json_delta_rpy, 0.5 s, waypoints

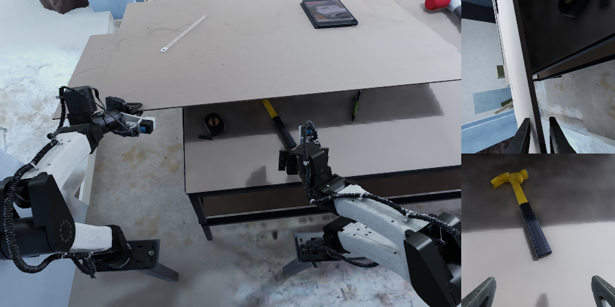R 276 -230 89, 83 0 -55, 0 -100 1, 94. L 392 248 176, 71 -48 -51, -51 16 -85, 20. Camera -129 -13 844, 47 -1 -88, -4 -100 -1

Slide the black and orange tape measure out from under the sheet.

{"left": {"position": {"x": 9.4, "y": -1.5, "z": 17.4}, "rotation": {"roll": -0.9, "pitch": -5.1, "yaw": -0.9}, "grip": 0.00}}
